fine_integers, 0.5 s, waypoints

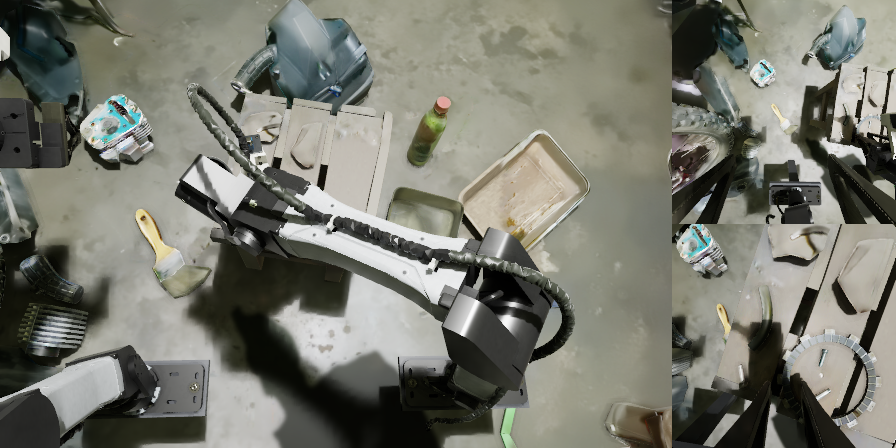R 254 63 354, 41 5 -91, 18 -98 3, 32. L 270 309 557, 48 1 -88, 1 -100 0, 93. Camera 4 1 1020, 33 -7 -94, -2 -100 7
25391,6282,35404,-30464,-2832,-6532,3234,26961,30945,55685,-30397,-187,-7709,9320

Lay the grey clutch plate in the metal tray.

25403,6343,32833,-30384,-2790,-6585,3243,26960,30939,55686,-30400,-186,-7710,9320
